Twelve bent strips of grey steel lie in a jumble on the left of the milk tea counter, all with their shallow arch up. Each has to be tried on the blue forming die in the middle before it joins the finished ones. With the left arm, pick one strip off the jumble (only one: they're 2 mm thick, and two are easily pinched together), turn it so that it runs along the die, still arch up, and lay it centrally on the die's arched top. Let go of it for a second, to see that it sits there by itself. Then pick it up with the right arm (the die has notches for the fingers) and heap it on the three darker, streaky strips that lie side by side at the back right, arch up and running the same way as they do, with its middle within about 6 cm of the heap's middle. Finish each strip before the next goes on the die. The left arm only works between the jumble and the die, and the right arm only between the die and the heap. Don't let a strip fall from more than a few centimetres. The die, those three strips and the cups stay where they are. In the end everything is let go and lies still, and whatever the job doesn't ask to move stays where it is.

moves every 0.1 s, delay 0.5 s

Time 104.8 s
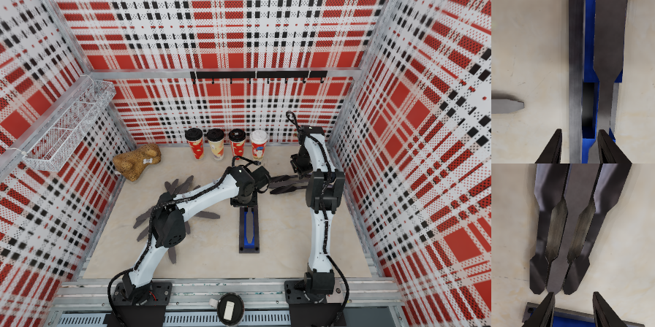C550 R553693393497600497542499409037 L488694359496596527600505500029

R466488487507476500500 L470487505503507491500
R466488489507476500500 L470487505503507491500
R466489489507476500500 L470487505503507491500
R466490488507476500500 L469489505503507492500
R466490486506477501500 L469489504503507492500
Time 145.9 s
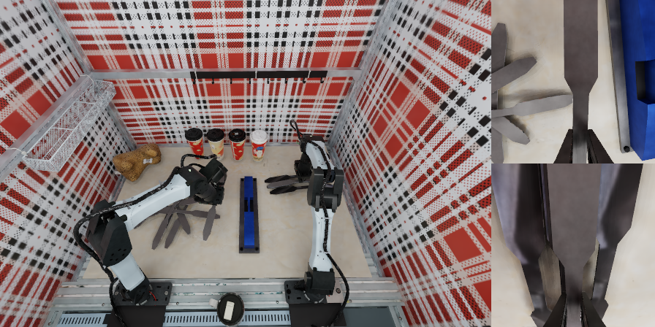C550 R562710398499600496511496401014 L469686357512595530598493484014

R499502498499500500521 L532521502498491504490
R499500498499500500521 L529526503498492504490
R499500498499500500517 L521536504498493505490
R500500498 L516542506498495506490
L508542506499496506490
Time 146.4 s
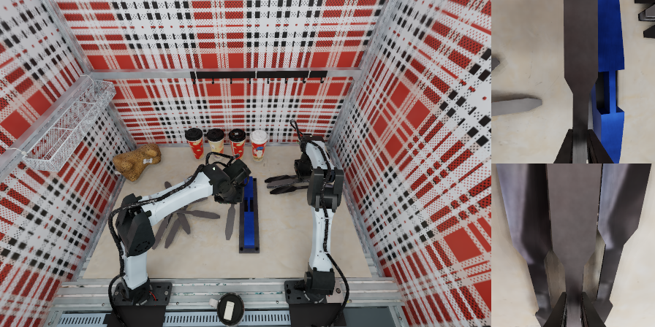C550 R562710400498600498511498401014 L487685358512595530599490492014

L505537508500498505490
L502526507501498503490
L500519506501499503490
L497518504501499504490
L495518503500499505490
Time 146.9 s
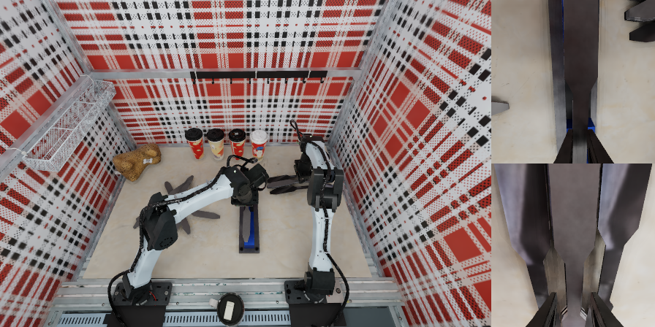C550 R562711399498600498511498401033 L498694359509595528600491498014

L495519502500499505490
L495519502500499505490
R500489500500500500505 L495518501499499505490
R500479500500500500505 L495513500499500504490
R499467500501494499500 L497507499
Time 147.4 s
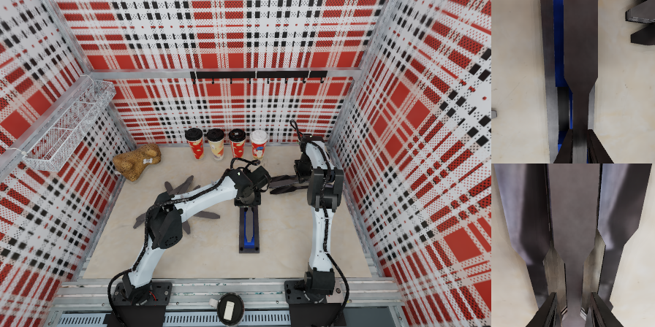C550 R562711399498600498511498401033 L500696360510595530599490498014

R497462499502489499500 L498501499
R493463492501483499500 L498500498499500501526
R490465488501480499500 L498499498499500500526
R481466483501477499500 L497486498499500500520
R474461483504476499500 L496473498
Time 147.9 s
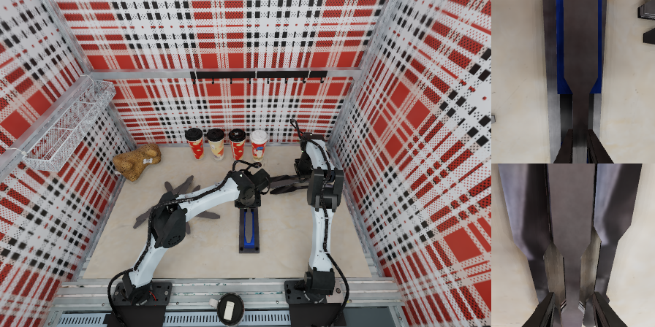C550 R562706400498600498511499401037 L499701361506595530600494499014

R469461481504475499500 L487463498500502500500
R468465481504475499500 L479459498501503499500
R469475480502476499500 L466466495501504500490
R470482479501476499500 L457470495502505500490
R470484479502477500500 L454477497502506499495
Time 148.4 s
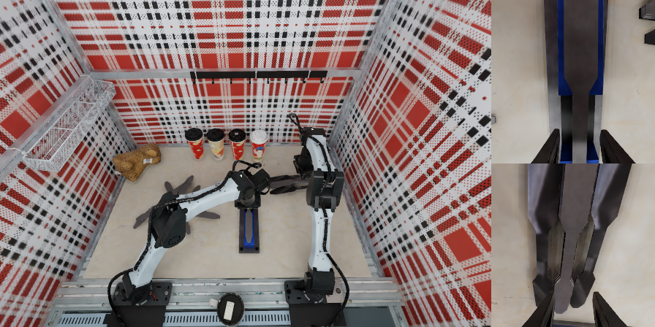C550 R558698396498600496531496405037 L498700361505595529600495499038

R469483480504477500500 L457483499503507498500
R469482483506477501500 L461487501504507497500
R467482486508476501500 L464490501504508496500
R467483487509476501500 L466490501504508495500
R467484487508477502500 L467491501504508495500
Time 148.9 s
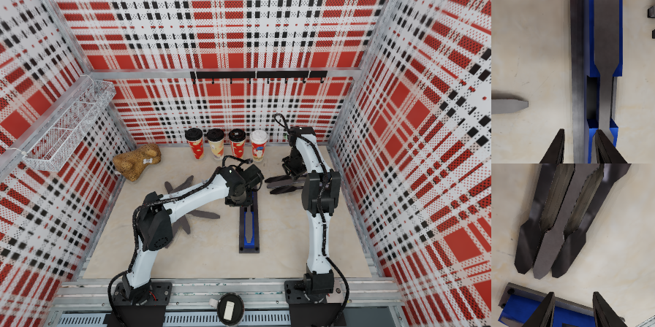C550 R545693387499600492556494418037 L486691358503596529600498496029

R468484488508477502500 L467491501504509495500
R468485488508477502500 L467491500504509495500
R468486486508477502500 L467492500504509495500
R467485486508477502500 L467493500504509495500
R467485487508477502500 L467493500504510495500
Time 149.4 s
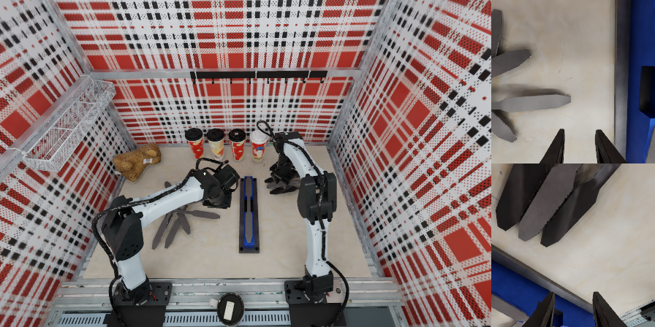C550 R532691377501600490577493437037 L467691356503595531600500492029

R467485487508477503500 L467494500504510496500
R468488486507478503500 L467495500504510496500
R467489485507478503500 L468496499505510496500
R468492488507478503500 L468498499505511496500
R470495489507479503500 L468498499505511496500
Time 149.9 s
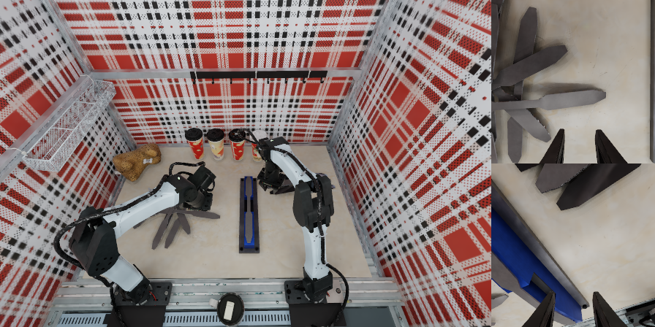C550 R519690369502600492592495460037 L449692354505595532599500487029

R474501493507482503500 L468498501505511496500
R479504497507485503500 L470499501505511496500
R484502502507489504500 L480497502505511496500
R487502506507492504500 L486497502505511496500
R489503507507495504500 L490496503505511496500
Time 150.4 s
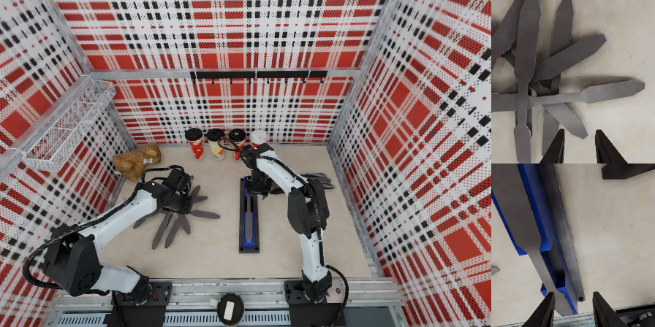C550 R506691361503600492599496486037 L431694352506594533598500482029

R490503506506496503500 L492496503505509496500
R491504506506497503500 L493496503505508496500
R492503507506497503500 L496495503505507496500
R493504507505497502500 L496495503505506496500
R493504507505497502500 L497494504505506496500
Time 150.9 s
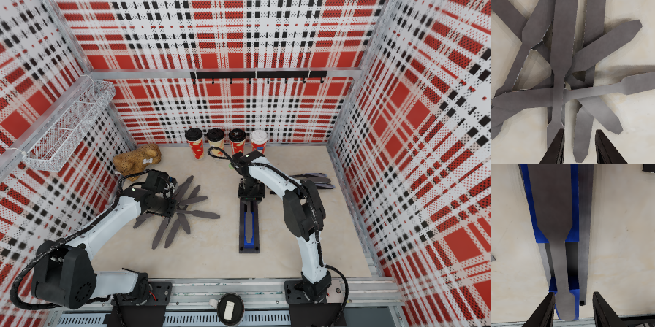C550 R502696358503600493600497497037 L418696351508594534597500477029

R493504507505498502500 L498494504505506496500
R494506506504497502500 L498495504505506496500
R494506506504498501500 L498495504505505496500
R495505506504498501500 L500494504505505496500
R495504505503498501500 L503493505505504496500
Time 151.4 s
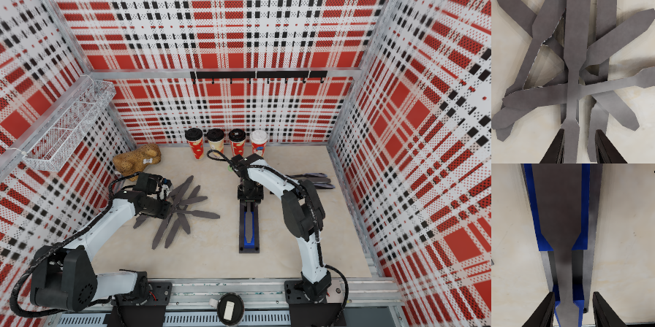C550 R501699359502600495600498498037 L413697351509594534596501473029

R496503504503498501500 L505492505505504496500
R496502504503498501500 L506492505504504496500
R496502504503498501500 L506492504504503496500
R496501504503498501500 L505492504504503496500
R496500504503498501500 L504493504504502496500
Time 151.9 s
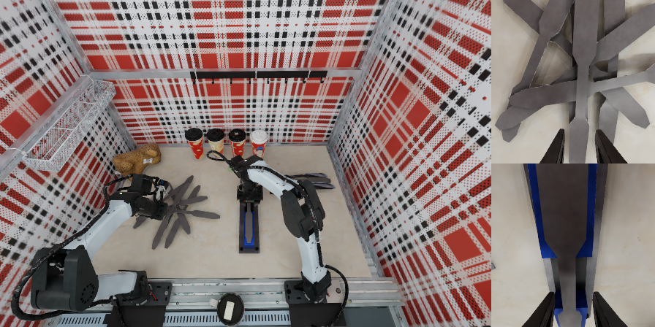C550 R500701359501600496600499498037 L410698351510593534596501471029

R497500502 L503495504503502497500
R499499502 L503498502
hold
R500498501
R500498500
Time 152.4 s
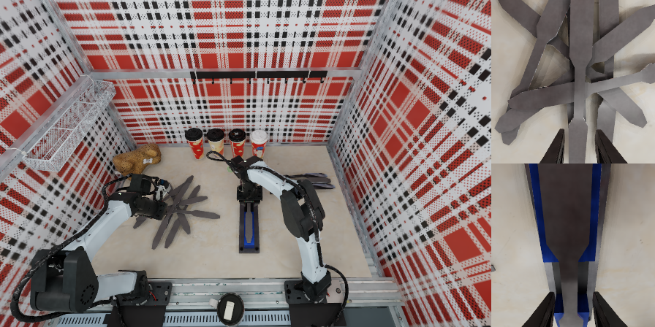C550 R499701360500600497600500499037 L411696351513592536595499469029

hold
hold
hold
hold
hold
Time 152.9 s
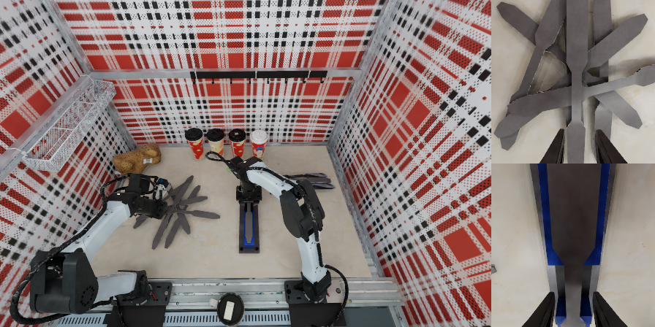C550 R499702360500600498600500500037 L412696352515591538595498468029

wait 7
R500499500500500500463 L499511500
R500499500500500500463 L499521501499499499500
R500499500500500500485 L499531501
R501499500500500500488 L499533504
R501486500500500500488 L499529506
R502474501500500500488 L499523508503499498500
R510465505500506500490 L499512510503499498500
R517462509501513500490 L500505509503500498500
R528471510500520500490 L501500508
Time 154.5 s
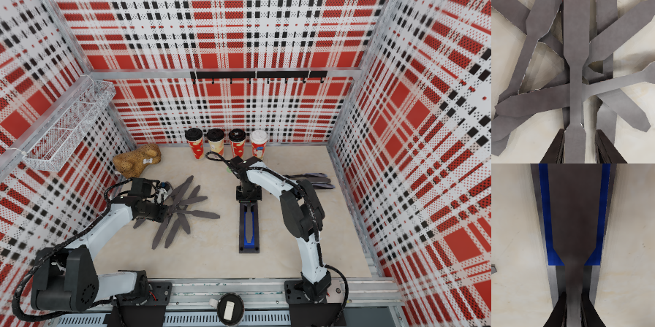C550 R499702360500600498600500500013 L412705350515593535595497468029

R537480512499526499490 L501500505
R540488514499529499490 L500501502
R538493515500529500490 L500502501
R535494516501529500490
R535495516501529500490
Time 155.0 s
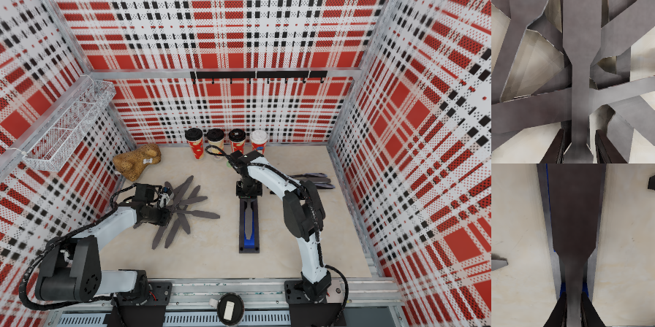C550 R501693362500600499600500493013 L411710351515592537595497468029

R535498515500529500490
R536499515500529500490
R536500516500530500490 L500500500500500500471
R535501516500530500490 L500500500500500501472
R534502517500529500490 L500500500500500501488
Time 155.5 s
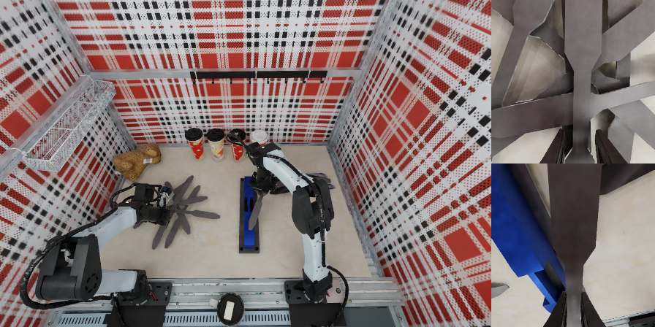C550 R516691368500600498591499459014 L411710352516591537595496468029

R533502518500529500490 L500500500500500501488
R530503518500527500490 L500489500500499501488
R528506516499525500490 L500477500
R524509512498521500490 L503468500497493502490
R520510510497517500490 L505461503497488502490
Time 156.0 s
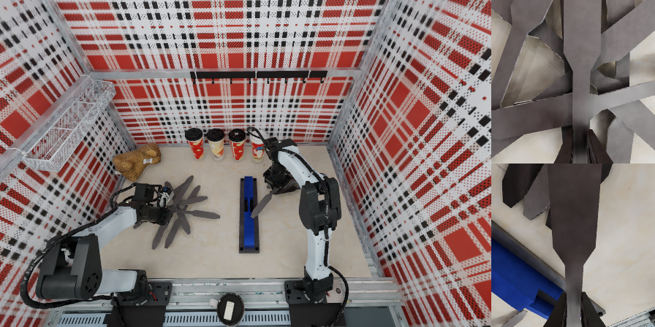C550 R530691373500600498571499429014 L411710352517591537595496468013

R514508509498512500490 L506467505499488502490
R512507509498511500490 L505476501498486502490
R512507508498511500490 L504482499496485503490
R512507508498511500490 L505482501497485503490
R513508507497510500490 L505482505499486503490
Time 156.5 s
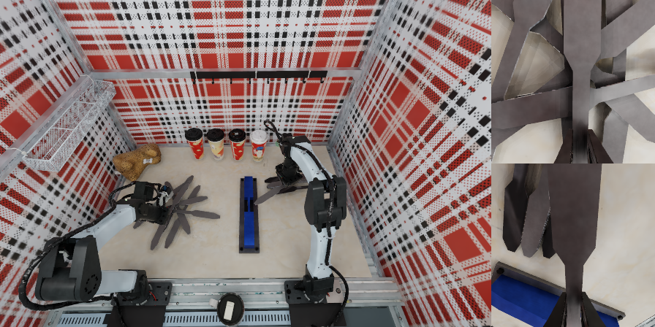C550 R540691378499600500548500412014 L412705352515593534595496471013

R512508506497509500490 L504486504499487503490
R512508506497509500490 L503489503498488503490
R512508505497509500490 L504489504499488503490
R512508506497509500490 L504489504499488503490
R509508505497507500490 L504488505500489503490
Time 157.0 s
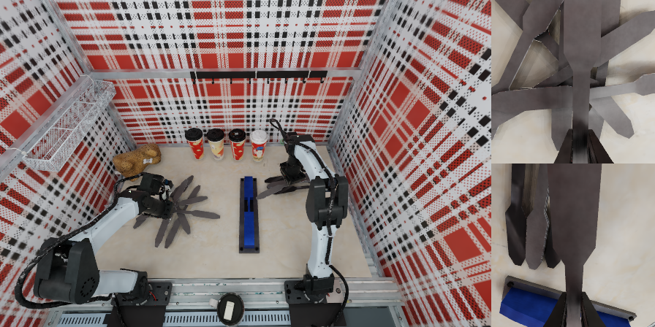C550 R544691381499600501539501408014 L416700352510594531598496482014

R507507503497505500490 L504488505500489503490
R505507502497504500490 L501489505501491503490
R504507501497503500490 L499490504501493502490
R504507502498503500490 L497491504502495502490
R504507502498503500490 L497491504502496502490
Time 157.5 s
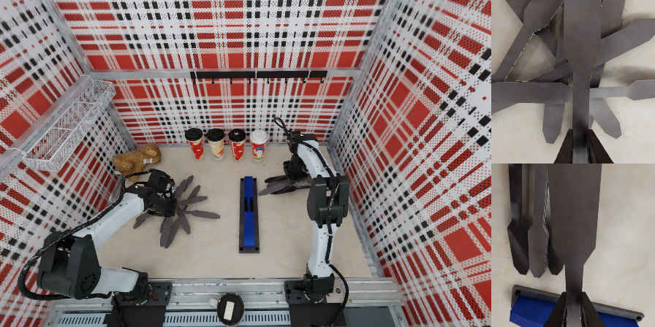C550 R547691382499600501531501405014 L419699351505596527600497493014

R504506502 L498491505503497502490
R503504501 L498490505503497502490
L499492505503498502490
L499494503
L499497501
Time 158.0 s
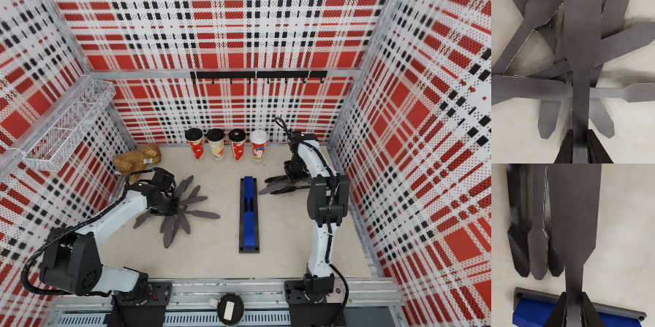C550 R547692383499600500529500404014 L420698351503597526600498498014

L499498500
hold
L501498501
L501498501
L501498501
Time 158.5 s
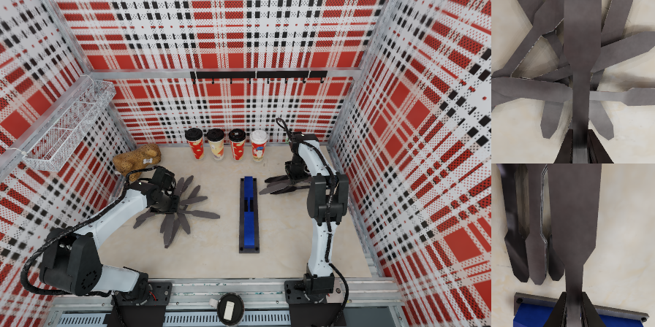C550 R548693383500600499527499404014 L420697352500596528600500500014

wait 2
R510504510499503500490 L515495501
R520508519499506500490 L529491501
R525512524499508501490 L536490501
R527520522498509501490 L536495501
R524523521497509501490 L534500499496496501490
R520524521497508501490 L533502498496496502490
R513527519498507501490 L534501498497495502490
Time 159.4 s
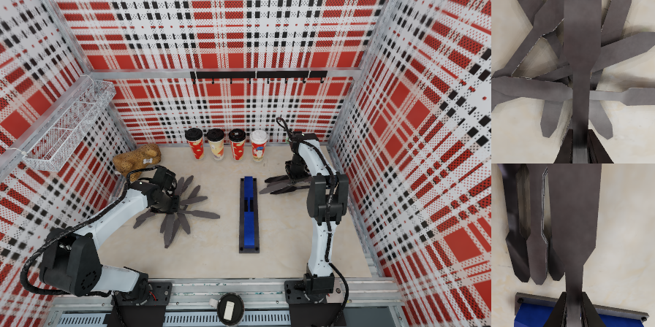C550 R550693386500600500525500403014 L424694353501596530600500498014

R508531514498505501490 L533501498497495502490
R503529509498503501490 L534503498497495502490
R501526511 L534504498497495502490
R500516510 L535506498498496503490
R500508509 L536507498498496503490
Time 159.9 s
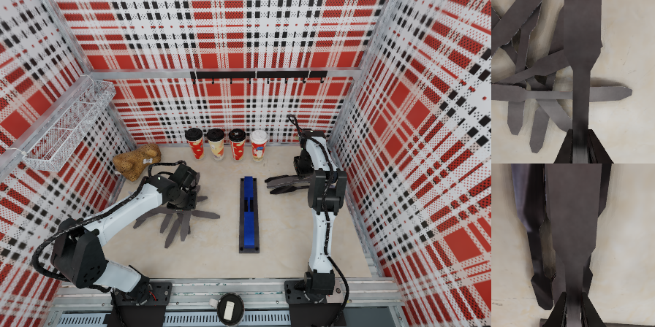C550 R561701396499600498514499401014 L441689354503595531600498496014

R500503507 L537508499498496504490
R500503506 L526509499498496504490
R500503505 L526509499498496504490
R500503504 L527509498498496504490
R500503503 L534509499498497504490
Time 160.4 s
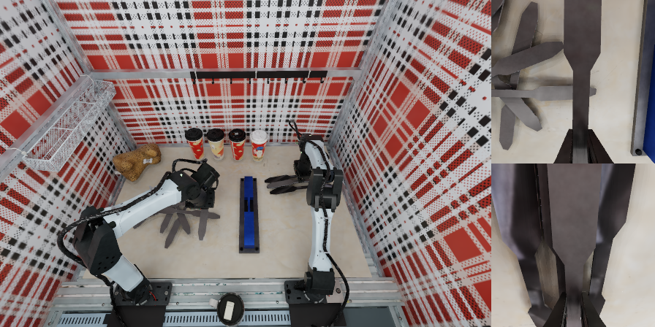C550 R561710398499600495512495401014 L459687353504595531600497497014

R500503502 L527511498498497504490
R501503501 L525513498498497505490
R500503499 L526514499498497506490
R500502499 L530514500498497506490
R500500499500500500521 L531521500498498505490
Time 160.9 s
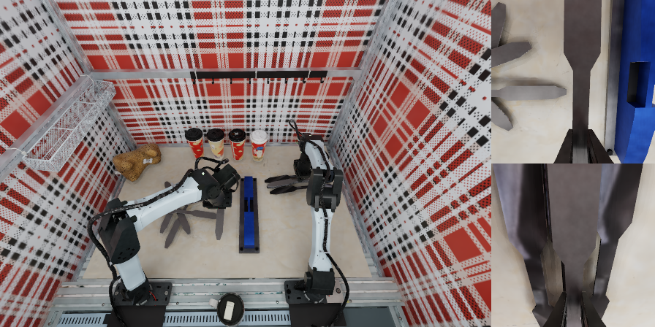C550 R561709399499600497511497401014 L476686353505595531600496498014

R500499499500500500521 L527527500498497506490
R500499499500500500517 L519535502498497506490
L514541505498498506490
L506540505498498506490
L504535507500498504490
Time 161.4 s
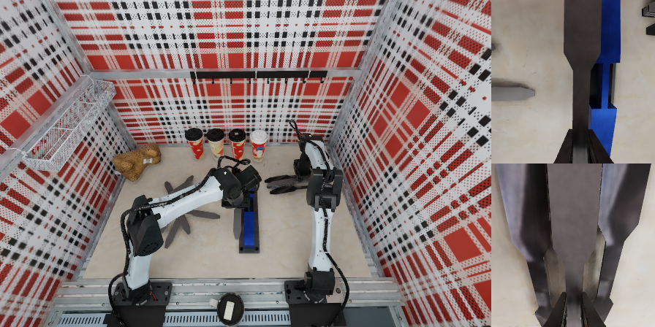C550 R561710399498600497511497401017 L492687354506595531600494498014

L503525506501499503490
L500517505501499503490
L497517503500499504490
L495517502499499505490
R500498500 L495517501499499505490
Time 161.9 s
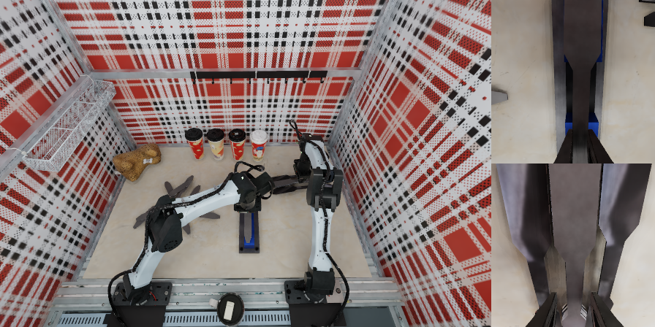C550 R561710399498600497511497401033 L499697354502596529600498499014

R500498500 L495517501499499505490
R500498500 L496514501499499504490
R500497501 L497508501
R500497501 L497503501
R500497501 L498501500
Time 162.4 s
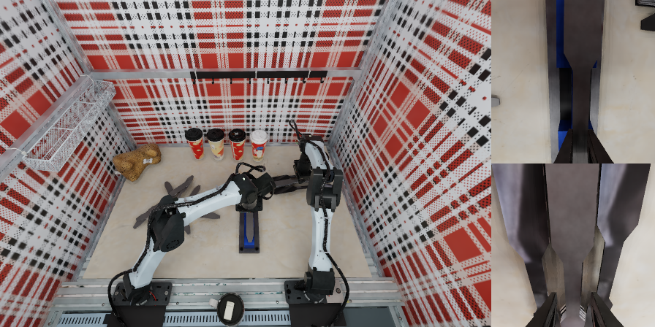C550 R561711399498600497511497401033 L500698355503595530600497500014

R500485501500499500505 L498500499500500501526
R500474501500499500505 L498499500500500500526
R498462499502493500500 L498487500500501500520
R495463492500486500500 L497474499
R488468482498480500500 L489466499499509501500
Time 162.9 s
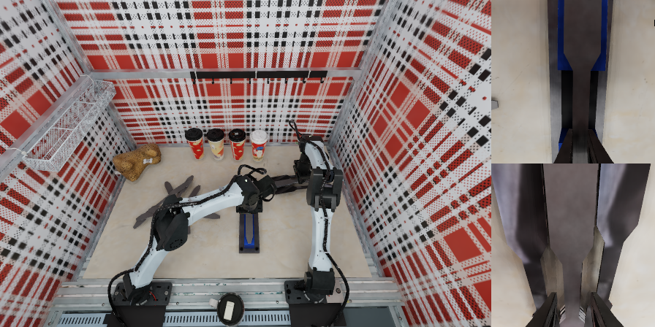C550 R561711399498600496511496401033 L499701355500595530600500500014

R482463481500476499500 L479465498499517502500
R474464478500474499500 L467472495498524504490
R466470475499473499500 L460474496498527503490
R461483473496472499500 L461479498499529501495
R461492472495472499500 L465486498499531499500
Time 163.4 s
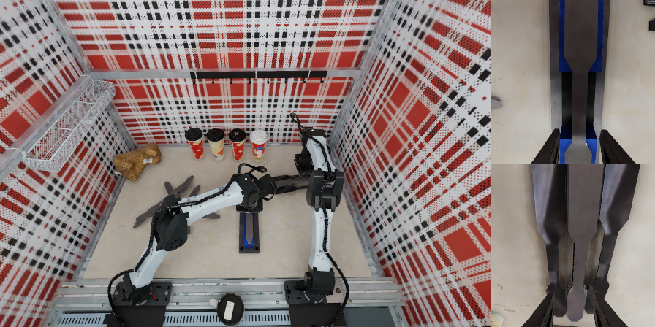C550 R561700400498600500518500402038 L500697356501595531600499499038

R462496472495473499500 L468491498499533499500
R463496473497473499500 L471493499499533498500
R463495475499474499500 L472494499499534498500
R463494478501474500500 L472495498499534498500
R463495480503474500500 L472495497499534497500
